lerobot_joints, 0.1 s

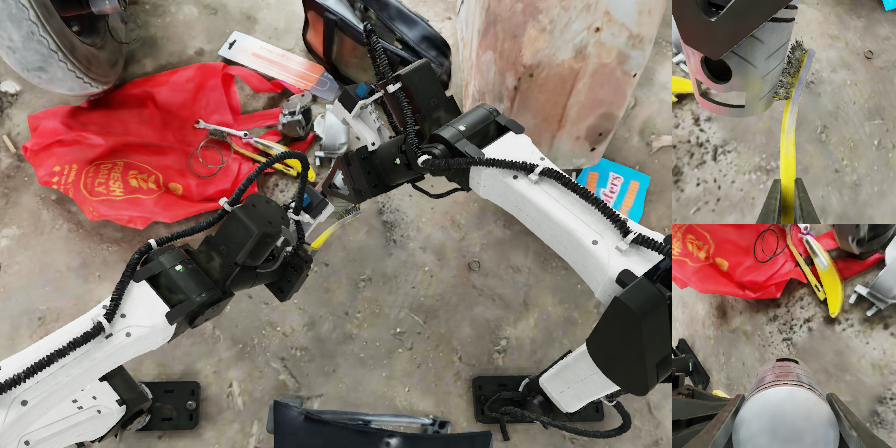R joints 34 103 82 -43 -30 11, 307 -6 146, 4 62 -78, 50 -69 -53, 57. L joints -47 73 42 -20 8 -6, 212 46 114, 33 -57 -76, -73 -66 18, 9. Camera 32 38 834, 29 -5 -96, -2 -100 4
{"right_j1.pos": 33.7, "right_j2.pos": 102.7, "right_j3.pos": 82.0, "right_j4.pos": -43.5, "right_j5.pos": -29.8, "right_j6.pos": 11.5, "right_grip.pos": 61, "left_j1.pos": -47.1, "left_j2.pos": 73.0, "left_j3.pos": 42.4, "left_j4.pos": -19.6, "left_j5.pos": 8.4, "left_j6.pos": -6.2, "left_grip.pos": 10}

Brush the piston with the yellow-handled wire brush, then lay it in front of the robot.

{"right_j1.pos": 33.6, "right_j2.pos": 102.8, "right_j3.pos": 82.1, "right_j4.pos": -44.0, "right_j5.pos": -29.8, "right_j6.pos": 11.4, "right_grip.pos": 18, "left_j1.pos": -47.0, "left_j2.pos": 74.2, "left_j3.pos": 48.7, "left_j4.pos": -23.0, "left_j5.pos": 6.3, "left_j6.pos": -6.4, "left_grip.pos": 0}
